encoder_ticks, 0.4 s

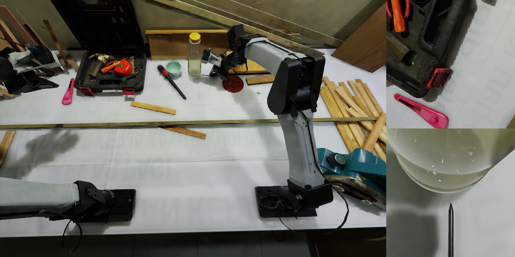R joints 13 156 135 -47 -28 -59, 563 -96 13, 22 53 -82, 96 -25 10, 3. L joints 30 99 90 -61 20 96, 369 459 204, 45 -13 -88, -84 -38 -38, 35. Camera 63 10 539, 36 -1 -93, -2 -100 0
2198,3818,3581,1515,1733,1378,3,2394,3174,3070,1359,2278,3137,35

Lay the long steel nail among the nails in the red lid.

2198,3809,3615,1467,1729,1378,0,2394,3174,3070,1359,2278,3137,36
